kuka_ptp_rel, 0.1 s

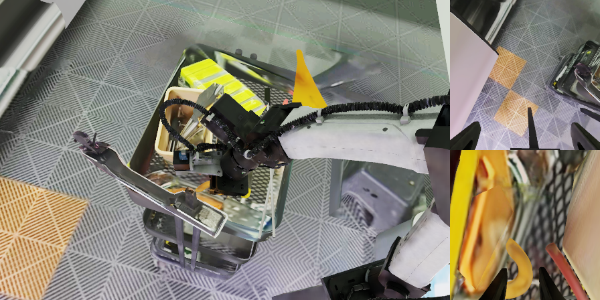R joints 38 108 64 -31 -11 -35, 276 -50 14, 7 30 -95, 97 -26 -1, 34. L joints 12 76 99 -84 6 11, 272 351 322, 49 -1 -87, 0 -100 1, 94. Camera 49 76 639, 42 -24 -88, -27 -95 13

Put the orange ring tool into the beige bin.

R: PTP_REL {A1 0.01, A2 -0.50, A3 -0.09, A4 -0.14, A5 -0.02, A6 0.02}
R: GRIP(29.3)
